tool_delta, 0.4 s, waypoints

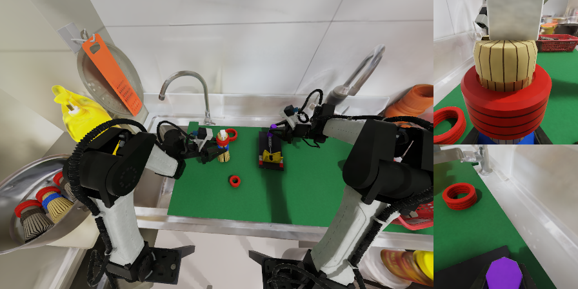R 237 495 413, -78 41 48, 53 0 85, 26. L 8 462 303, 98 3 18, 18 0 -98, 38. Camera 556, -3 83 56, 100 3 0

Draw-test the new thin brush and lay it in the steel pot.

R500500500500500500474 L520498501500500499462
